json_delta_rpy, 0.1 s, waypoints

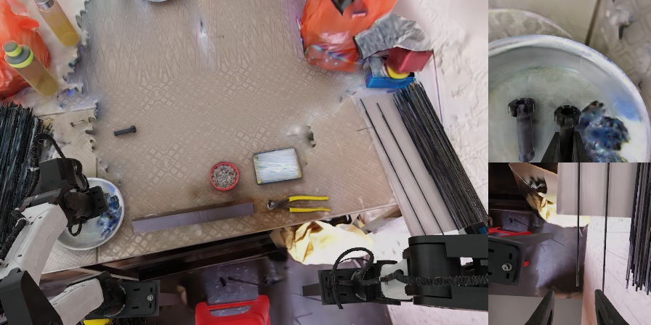R 17 -499 95, 31 7 -95, 21 -98 -1, 39. L 231 369 27, 27 11 -96, 35 -94 -1, 12. Camera -13 -10 851, 39 -2 -92, -6 -100 0

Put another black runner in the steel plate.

{"right": {"position": {"x": -0.2, "y": -0.1, "z": -0.7}, "rotation": {"roll": 0.2, "pitch": -0.2, "yaw": -0.3}}, "left": {"position": {"x": 0.6, "y": 0.1, "z": 0.4}, "rotation": {"roll": 0.0, "pitch": -0.1, "yaw": 0.1}, "grip": 0.28}}
